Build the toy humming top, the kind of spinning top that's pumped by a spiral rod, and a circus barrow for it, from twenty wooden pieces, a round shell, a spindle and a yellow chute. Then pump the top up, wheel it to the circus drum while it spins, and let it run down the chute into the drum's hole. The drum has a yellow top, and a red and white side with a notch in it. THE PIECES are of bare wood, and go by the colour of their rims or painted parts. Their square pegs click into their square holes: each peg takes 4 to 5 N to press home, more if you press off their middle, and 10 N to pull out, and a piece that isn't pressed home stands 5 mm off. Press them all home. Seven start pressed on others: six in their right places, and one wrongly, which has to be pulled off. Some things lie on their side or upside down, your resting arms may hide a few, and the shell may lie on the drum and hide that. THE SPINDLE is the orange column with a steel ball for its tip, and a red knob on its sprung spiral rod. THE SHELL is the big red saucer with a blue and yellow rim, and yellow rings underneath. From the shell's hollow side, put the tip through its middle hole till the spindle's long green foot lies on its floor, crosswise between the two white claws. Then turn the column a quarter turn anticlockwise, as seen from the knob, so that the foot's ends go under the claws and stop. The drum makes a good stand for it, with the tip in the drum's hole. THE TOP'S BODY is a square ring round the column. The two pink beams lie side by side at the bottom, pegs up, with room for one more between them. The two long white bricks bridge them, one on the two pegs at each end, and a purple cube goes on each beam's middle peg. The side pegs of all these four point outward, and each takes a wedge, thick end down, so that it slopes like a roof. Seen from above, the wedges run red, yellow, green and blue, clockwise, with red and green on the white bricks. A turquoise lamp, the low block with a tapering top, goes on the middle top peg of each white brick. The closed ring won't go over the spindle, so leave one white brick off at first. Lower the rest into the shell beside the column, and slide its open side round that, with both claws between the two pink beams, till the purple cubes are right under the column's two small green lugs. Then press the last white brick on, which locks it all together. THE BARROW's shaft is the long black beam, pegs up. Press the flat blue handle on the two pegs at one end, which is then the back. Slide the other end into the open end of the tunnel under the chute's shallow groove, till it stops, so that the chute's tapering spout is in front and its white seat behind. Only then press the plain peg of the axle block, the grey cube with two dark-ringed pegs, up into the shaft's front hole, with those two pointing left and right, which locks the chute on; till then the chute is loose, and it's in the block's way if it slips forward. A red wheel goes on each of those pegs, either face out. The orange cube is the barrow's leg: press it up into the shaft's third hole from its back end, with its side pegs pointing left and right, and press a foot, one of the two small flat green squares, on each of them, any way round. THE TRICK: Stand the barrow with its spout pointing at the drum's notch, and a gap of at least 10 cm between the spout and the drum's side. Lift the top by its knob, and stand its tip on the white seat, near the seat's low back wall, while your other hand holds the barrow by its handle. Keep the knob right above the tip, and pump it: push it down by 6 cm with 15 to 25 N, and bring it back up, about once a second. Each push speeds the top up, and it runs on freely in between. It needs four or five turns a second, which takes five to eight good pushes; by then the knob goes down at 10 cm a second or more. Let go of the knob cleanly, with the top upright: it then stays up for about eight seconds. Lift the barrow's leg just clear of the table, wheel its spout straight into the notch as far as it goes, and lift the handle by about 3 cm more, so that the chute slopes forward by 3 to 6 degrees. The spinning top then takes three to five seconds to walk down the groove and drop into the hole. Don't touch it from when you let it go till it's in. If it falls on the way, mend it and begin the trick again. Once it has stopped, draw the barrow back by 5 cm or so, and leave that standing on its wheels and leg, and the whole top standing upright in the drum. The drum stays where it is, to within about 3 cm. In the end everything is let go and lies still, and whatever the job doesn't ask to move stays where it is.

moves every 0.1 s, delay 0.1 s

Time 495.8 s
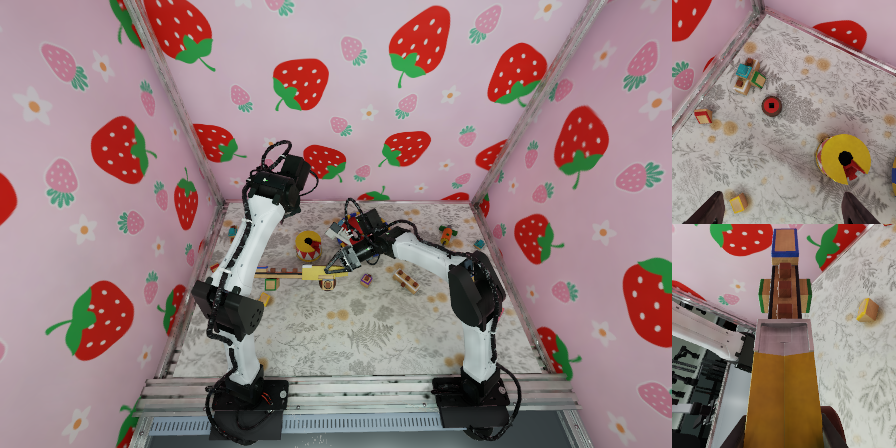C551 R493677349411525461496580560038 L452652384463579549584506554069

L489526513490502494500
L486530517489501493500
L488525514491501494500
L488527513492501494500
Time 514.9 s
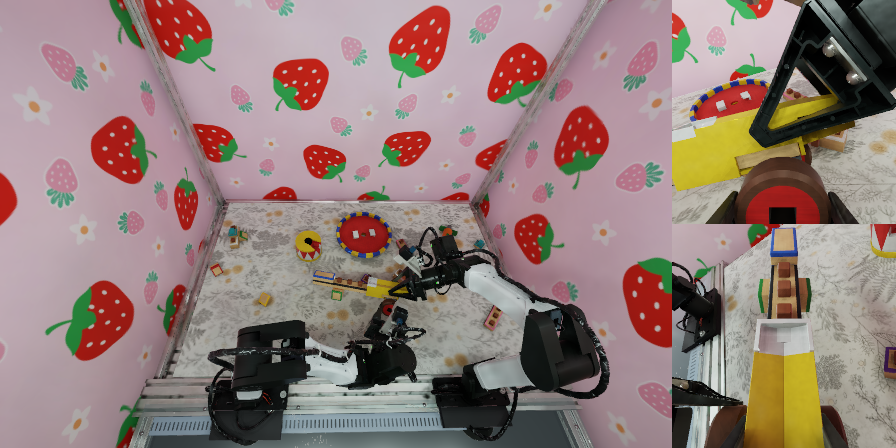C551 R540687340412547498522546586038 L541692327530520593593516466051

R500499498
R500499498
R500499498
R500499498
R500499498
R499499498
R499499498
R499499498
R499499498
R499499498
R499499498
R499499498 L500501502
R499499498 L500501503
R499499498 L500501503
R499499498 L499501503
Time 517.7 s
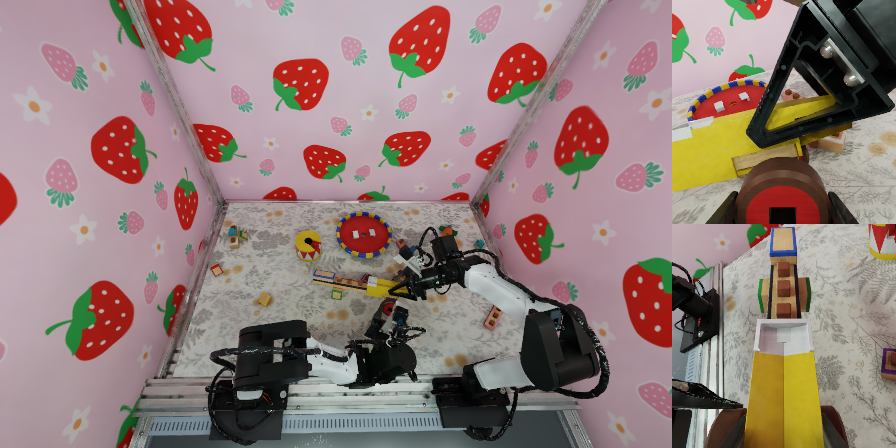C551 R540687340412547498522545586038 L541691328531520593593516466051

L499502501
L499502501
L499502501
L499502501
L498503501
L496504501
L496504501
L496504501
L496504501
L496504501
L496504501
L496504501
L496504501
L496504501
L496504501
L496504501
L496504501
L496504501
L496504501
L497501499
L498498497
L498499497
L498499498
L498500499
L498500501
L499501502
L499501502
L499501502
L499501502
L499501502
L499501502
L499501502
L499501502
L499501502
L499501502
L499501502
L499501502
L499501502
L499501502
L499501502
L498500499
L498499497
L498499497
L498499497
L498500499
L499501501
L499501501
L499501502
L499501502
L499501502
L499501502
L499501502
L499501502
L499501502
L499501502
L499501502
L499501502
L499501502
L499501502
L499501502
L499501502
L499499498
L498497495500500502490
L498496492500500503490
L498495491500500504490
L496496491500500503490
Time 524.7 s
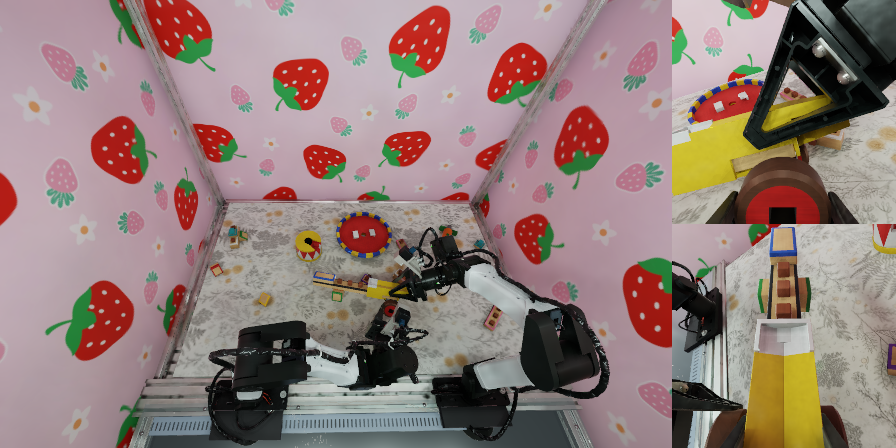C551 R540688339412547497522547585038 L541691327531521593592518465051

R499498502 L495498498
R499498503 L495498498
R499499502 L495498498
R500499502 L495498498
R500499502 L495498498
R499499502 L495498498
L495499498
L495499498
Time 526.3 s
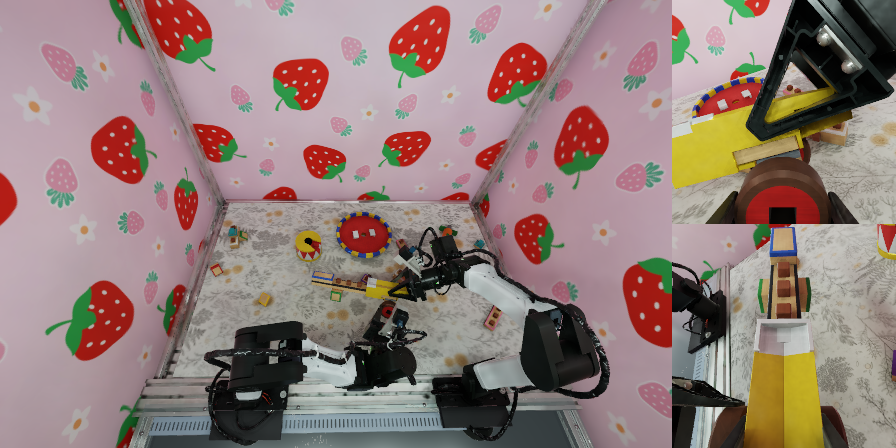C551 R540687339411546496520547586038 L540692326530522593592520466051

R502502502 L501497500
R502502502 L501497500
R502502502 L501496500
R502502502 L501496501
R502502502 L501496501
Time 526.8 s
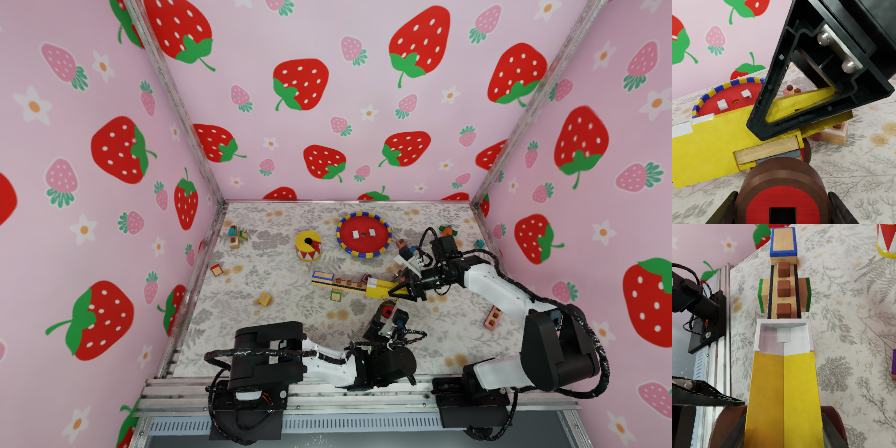C551 R540687339411546496521548585038 L540692326530521593592520466051

R501501502 L501496501
R501501502 L501497503
R501501502 L502498504
R501501502 L502498504
R501501502 L502498504
R501501502 L502498504
R500500502 L502498504
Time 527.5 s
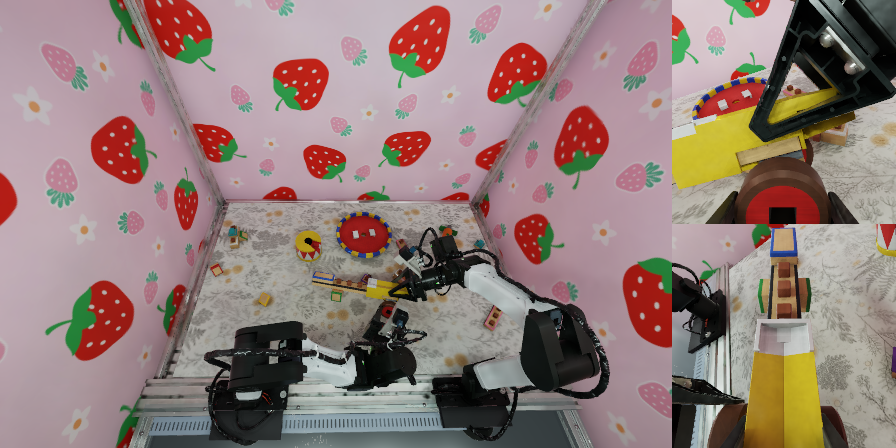C551 R540687339411546496521548585038 L540692326530521593592519466051

L502499503
L502499502
L502500501
L503500500
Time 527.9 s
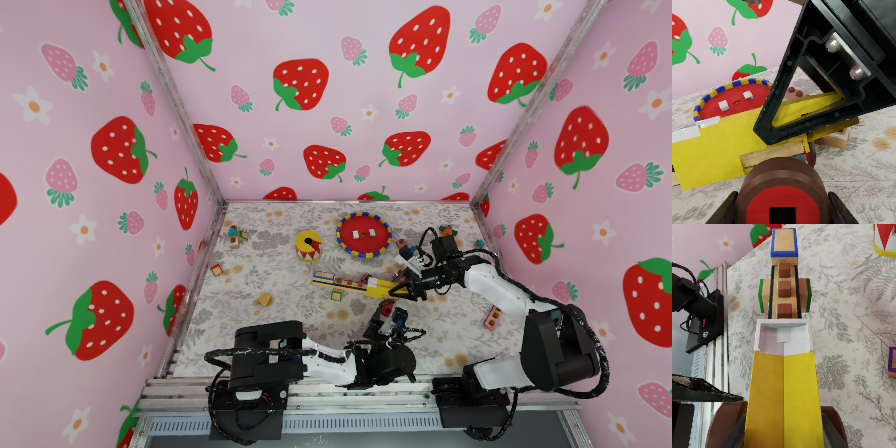C551 R540687339412547497522547586038 L539691327530521593592519467051

L503500500
L503500500
L503500500
L502500500
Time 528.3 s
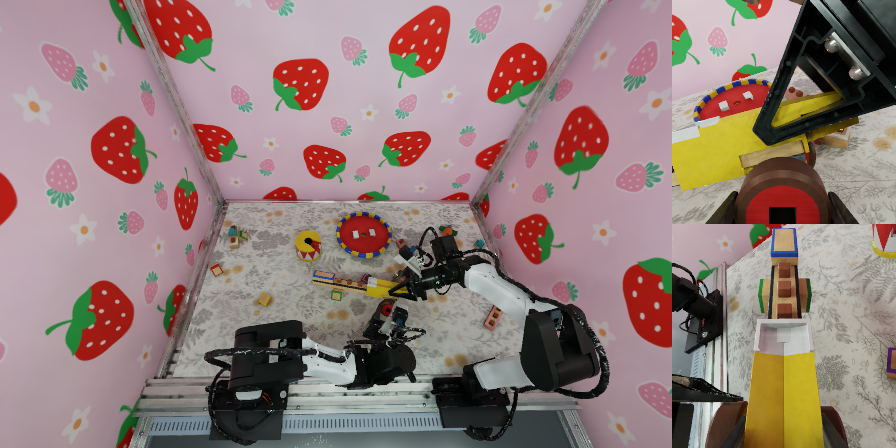C551 R540687339412547497522547586038 L540691327530521593592519466051

L502500499
hold
hold
hold
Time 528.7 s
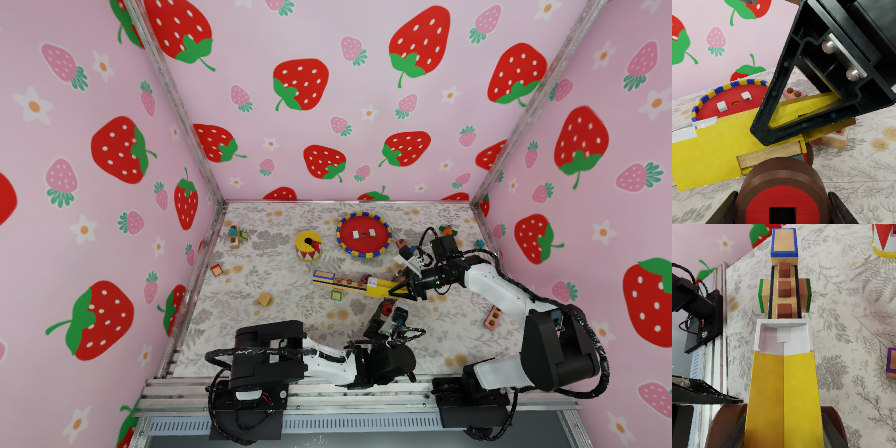C551 R540687339412547497522547586038 L540691327530521593592518466051

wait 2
L502500500
L503500500
L503500500
hold
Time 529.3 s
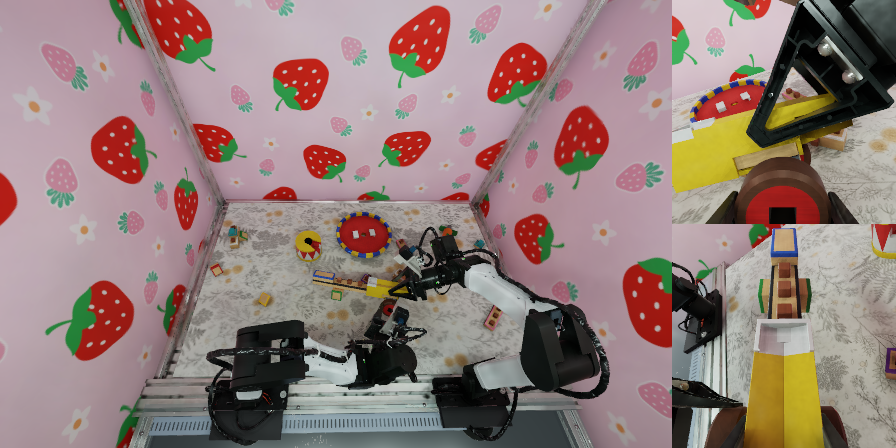C551 R540687340412547497522546586038 L541691327530521593592518466051

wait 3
L498502500
L497502501
L497502501
L497502501
L497502501
L497502501
L497502501
L497502501
L497502501
L497503501
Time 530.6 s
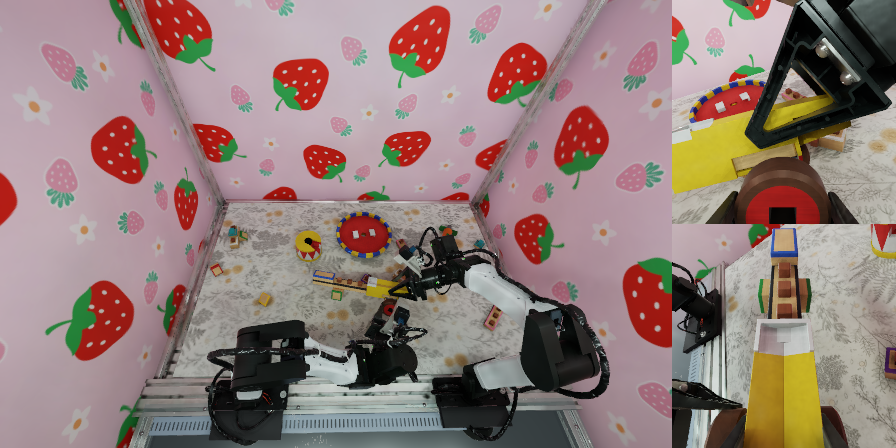C551 R540687340412547497522546586038 L541691327531521593592518466051

L498502501
L498502501
L498502501
L498502500
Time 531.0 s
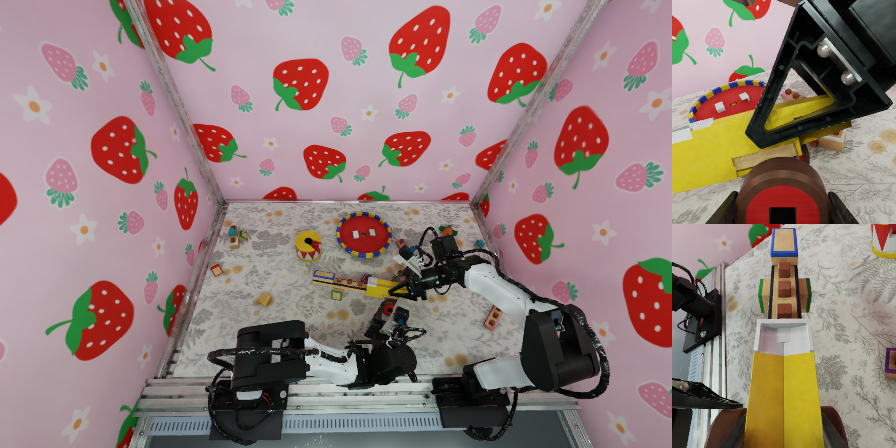C551 R540687340412547497522546586038 L541691327531520593592517466051

L498502500
R502501502
R502501502
R502501502
R502501502
R502501502
R501501502
hold
R498497493496498503490 L498505505499500506490
R496493485491497505490 L497510511498501511490
R493489477487495508490 L495514513498500512490
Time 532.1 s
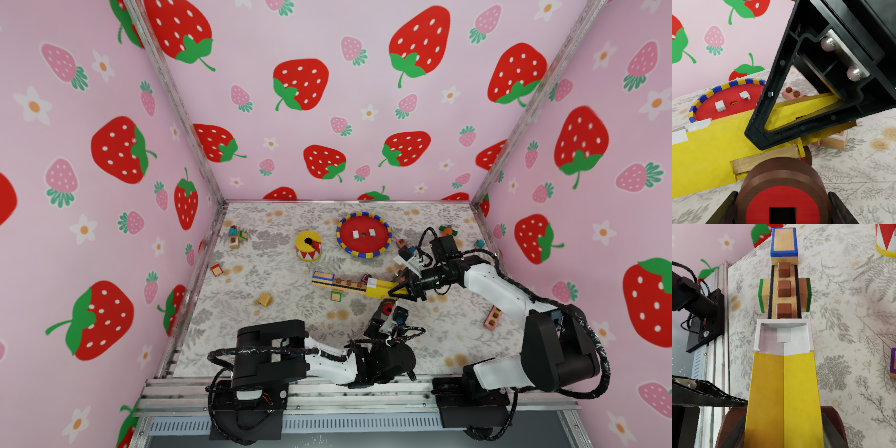C551 R540687339412547496521547586038 L540692328531521593592518465051

R492484472483494511490 L492517516498499512490
R490480467480493513490 L489520516498498512490
R490480467480494513490 L489520516497498511490
R491480467480494513490 L489520516497497510490
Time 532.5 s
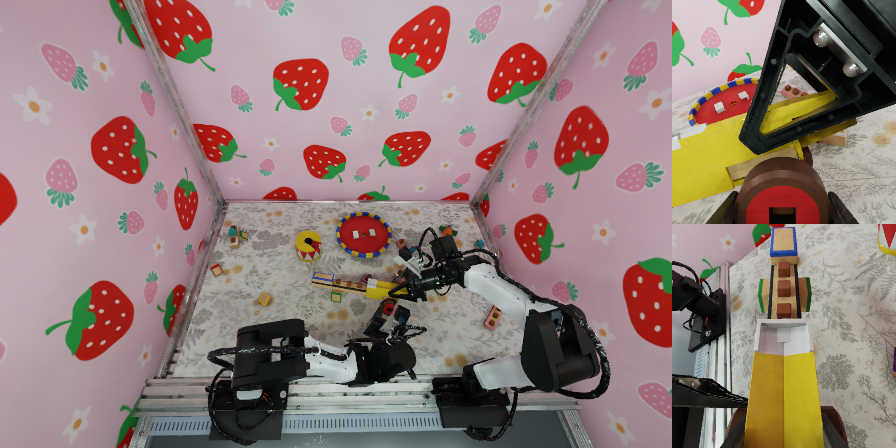C551 R540687338412547496521548585038 L541692328531522592591522464051

R491480467480494513490 L489520516497497510490
R490480467481493513490 L489520516497497510490
R490480467481493513490 L489520516497497510490
R490480467481493513490 L489520516497497510490
R491480467481493513490 L489520516497497510490
R491480467481493513490 L489520516497497509490
R490480467481493513490 L489520516497497509490
R490480467481493513490 L489520516497497509490
R490480467481493513490 L489519516497497509490
R490480467481493513490 L489519516497497509490
R490480467481493513490 L489520516497497509490
R500500500500500500490 L500500500500500500490
hold
hold
R499499498
R499500498
R499500498 L500500500
R499500498
R500500498
R499500498
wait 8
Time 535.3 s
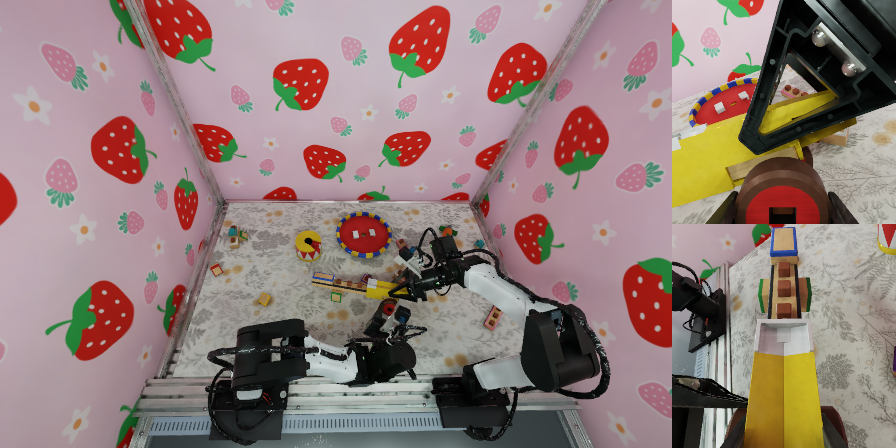C551 R540687338412547496521548585038 L541692328531523592590523464051

R500500500
hold
hold
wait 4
L500500500500500499514
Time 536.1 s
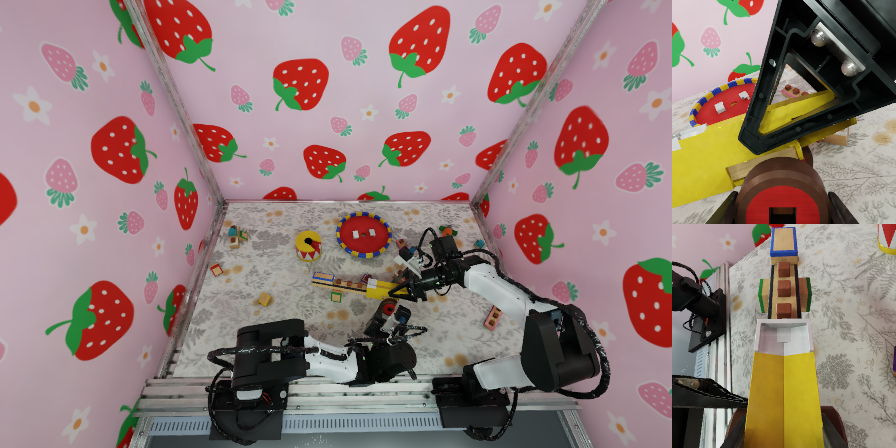C551 R540687338412547496521548585038 L541692328531523592590523464051

R500500501500500500490 L500500500500500499513
R500499501 L500500500500500499512
R501501504503501499490
R501501504 L497496489
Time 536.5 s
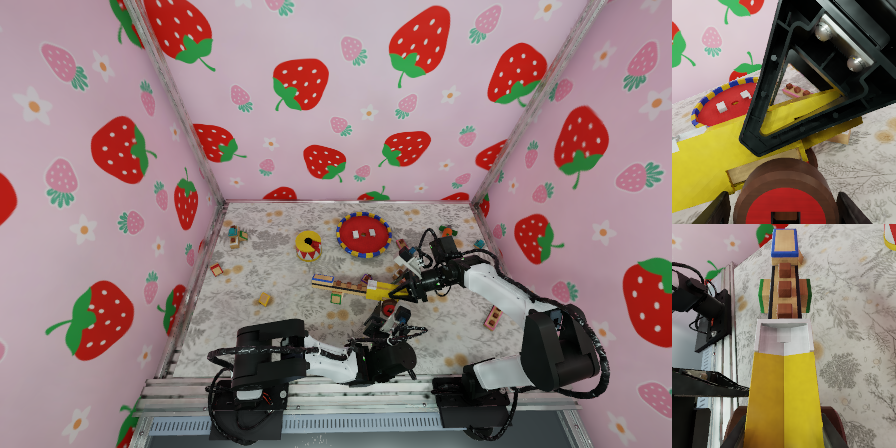C551 R540687337411546494520550584038 L540693328531523592590524464063

R501501504 L494494478
R501501504 L492487468
R501502505503501498490 L492480462
R502502506504502498490 L493468466
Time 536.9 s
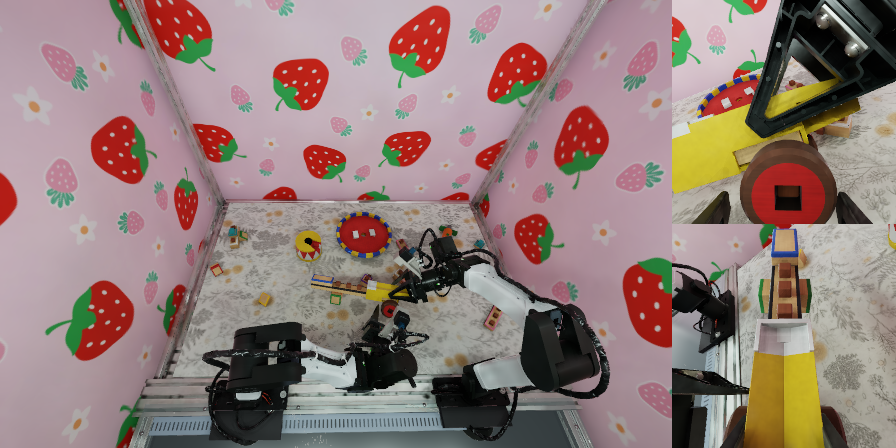C551 R539686337411544493519552584038 L539692323530523593590525465063

R502502506504501498490 L494460473
R502502506504501498490 L498462481
R502503505503501497490 L499458485
R502503504503501497490 L498458488
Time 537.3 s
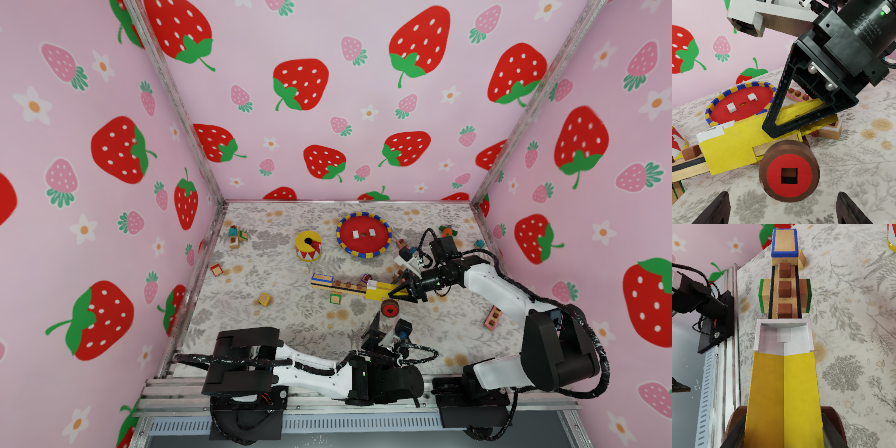C551 R539686337411544493519551584038 L537681316530522593591523465063

R502503504502501498490 L499453489
R501502503 L496452500498501502468
R501501502 L492456511497500504468
L489462519496500506483
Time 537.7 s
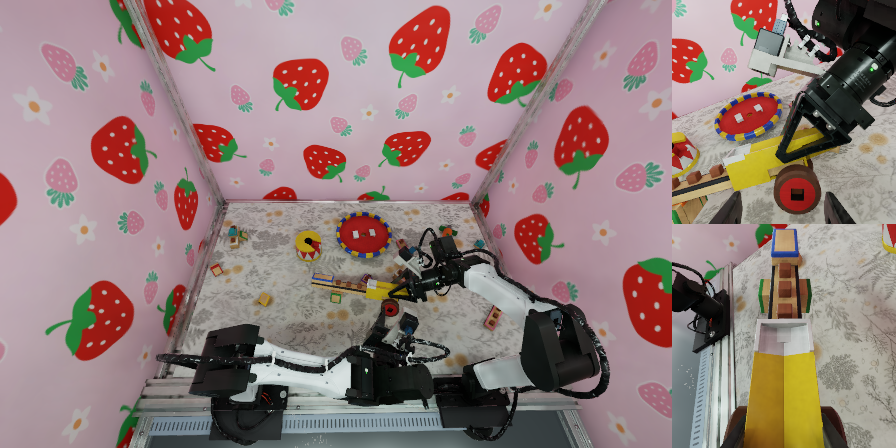C551 R540687338411546495520549585038 L537667316528522593592523467032

L487474528494500508500
L488482531493502509500
L488487532492503510500
L495491519494505507500
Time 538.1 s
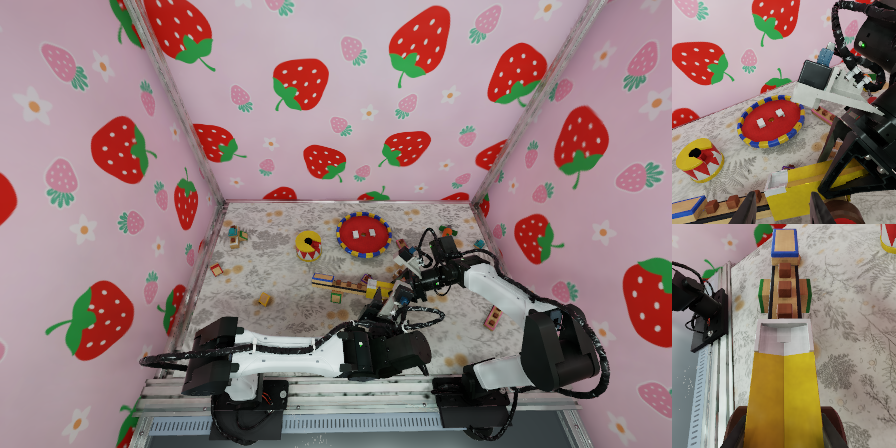C551 R540687338411546495520549585038 L530661329519528594592528473032

L496491518493506506500
L494491521493506505500
L489489530492504505500
L494487521494505502500
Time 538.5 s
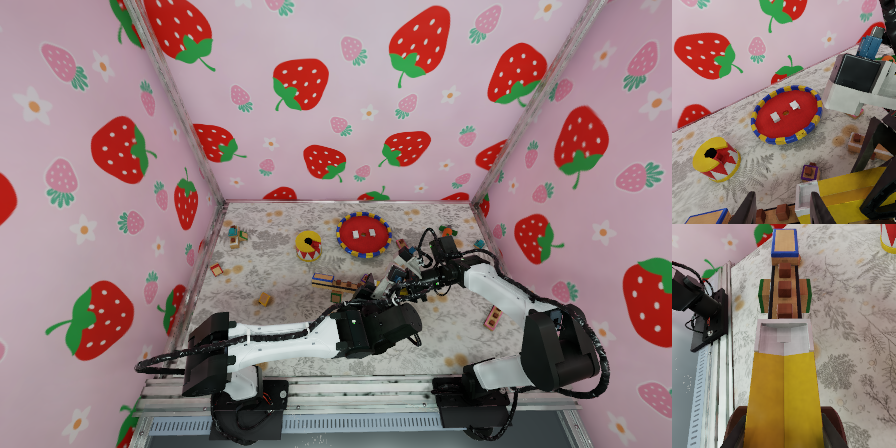C551 R540687338411546495520549585038 L525661339514536592590534473032

L495488518495506501500
L494490520494507502500
L489490527494506502500
L493488520495506501500
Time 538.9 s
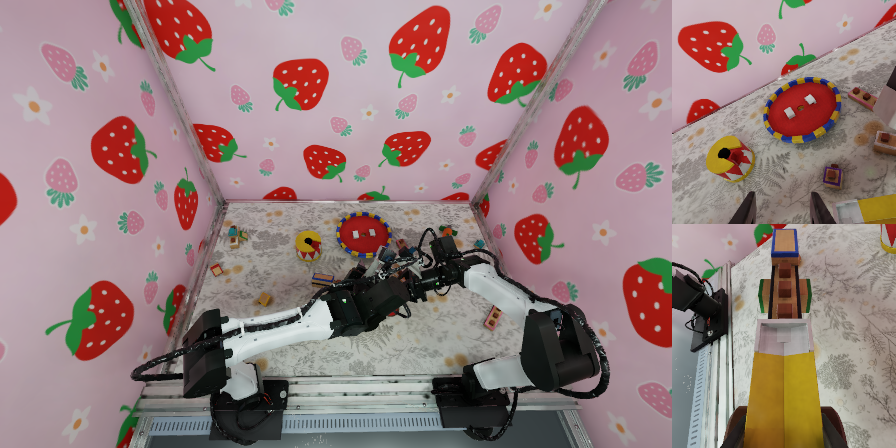C551 R540687338411546495520549585038 L519662349509542590589537474032

L497487518495509500500
L497487521494510500500
L493487530493510500500
L498486521495509499500
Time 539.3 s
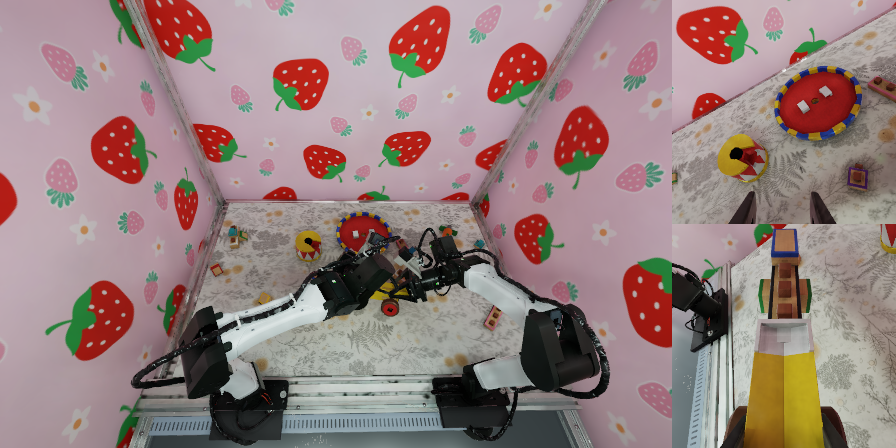C551 R540687338411546495520549585038 L512662358507548587588539472032

R499501494502499499490 L506490521494513499500
R498502488505498499490 L511496525491516500500
R498502484507497498490 L511499532489517500500
R498505473512494497490 L519505535487519499500
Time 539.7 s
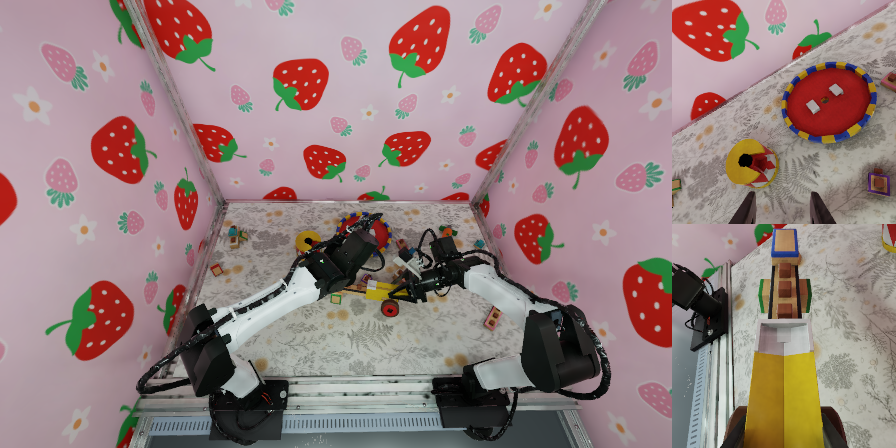C551 R539687337412547494520548585038 L508661366509554584586538466032

R497507467516493497490 L531511530485523498500
R499508473514494497490 L535509518488522497500
R500511475516494497490 L540512512487523495500
R500513478518494497490 L545514508486523494500
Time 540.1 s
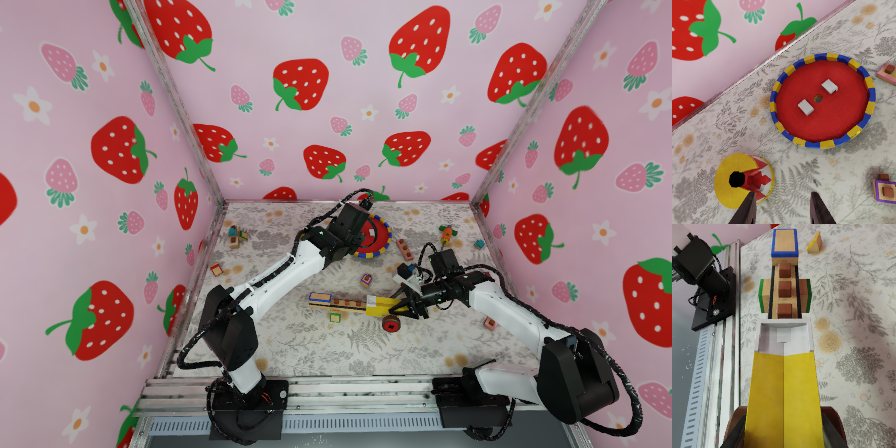C551 R539689326413549493513537592038 L511667378518567572581532450032

R500514480517495497490 L542508508489520493500
R500515479518495498490 L543513507488520492500
R501517482519495498490 L542518505487520492500
R502517485518496499490 L540513505489518491500
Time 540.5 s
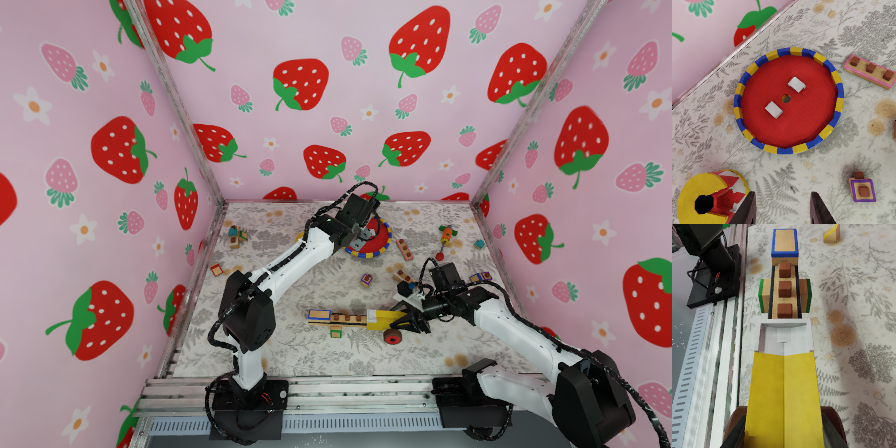C551 R539693317415552493508525597038 L519672382528574561575522438032

R502518488517496499490 L539519504489518491500
R501520492517496499490 L538523502489518491500
R501521492517497499490 L538522503489517490500
R500518496514498500490 L534527503492515490500
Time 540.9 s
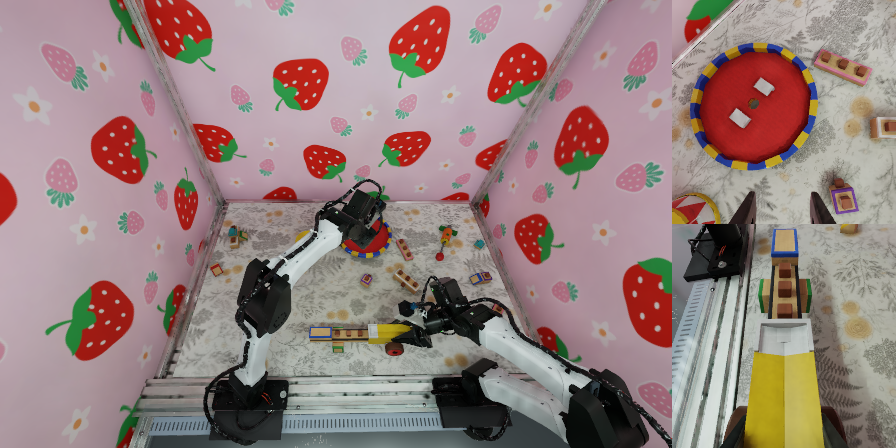C551 R540701309416554494501512599038 L527683386538581545568509427032

R500514501512499501490 L529530501495513491500
R499512505511500501490 L527532500498511492500
R499508506509501501490 L530534505500509492500
R499505506508501501490 L532537509502508493500
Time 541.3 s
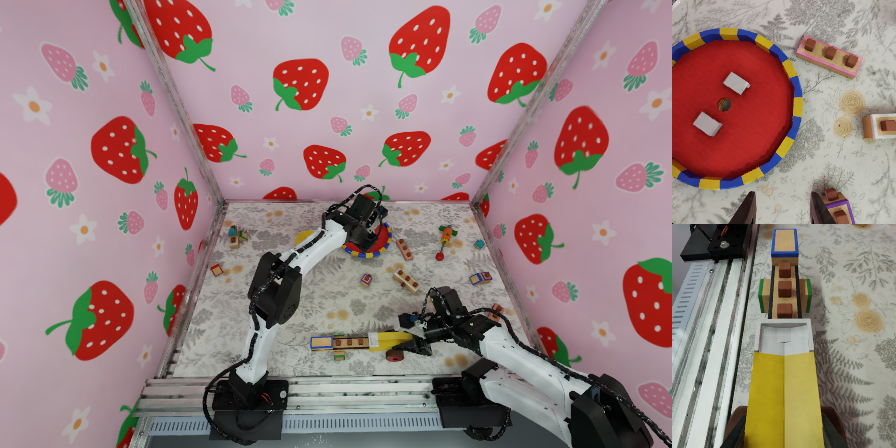C551 R540705308416554495499507600038 L530693386541583538565502424032

R498500508507501501490 L533533511503507493500
R498499507506501501490 L529519506503507493500
R498499506505501500490 L529512506504507492500
R499500506505502500490 L530507506504507492500
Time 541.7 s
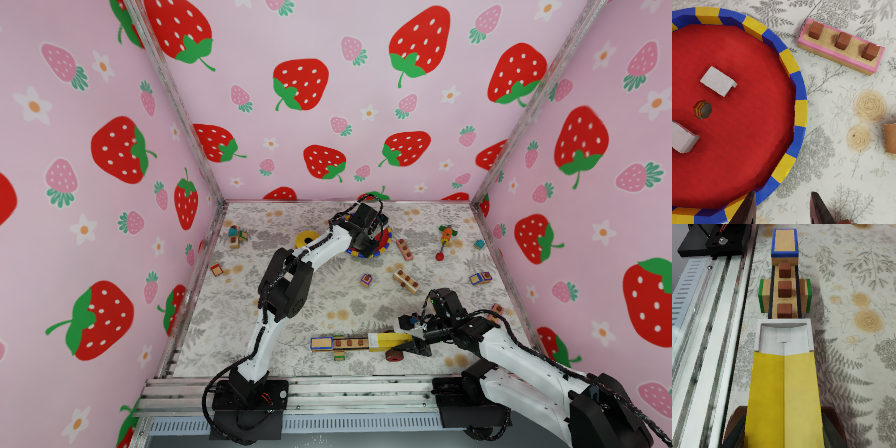C551 R540706308416554496498504600038 L533706390541584536565501424032

R499500505504502500490 L531508507504507492500
R500500504503501500490 L530508506503506493500
R500500502 L529500504503506493500
L530492504504506492500
